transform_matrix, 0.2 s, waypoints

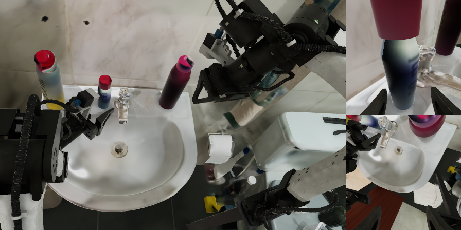R 265 -109 234, 9 30 -95, 3 -95 -30, 62. L 410 82 29, 51 -85 -10, -86 -52 0, 60. Camera 46 194 701, 36 -38 -85, -35 -90 26
right matrix: 0.995 0.025 0.094 0.265 -0.004 -0.954 0.299 -0.109 0.097 -0.298 -0.950 0.234; gripper: 0.062
left matrix: 0.053 -0.857 0.513 0.410 -0.086 -0.515 -0.853 0.082 0.995 0.001 -0.101 0.029; gripper: 0.060

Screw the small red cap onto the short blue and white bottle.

left matrix: 0.074 -0.862 0.501 0.393 -0.096 -0.506 -0.857 0.109 0.993 0.015 -0.120 0.040; gripper: 0.062
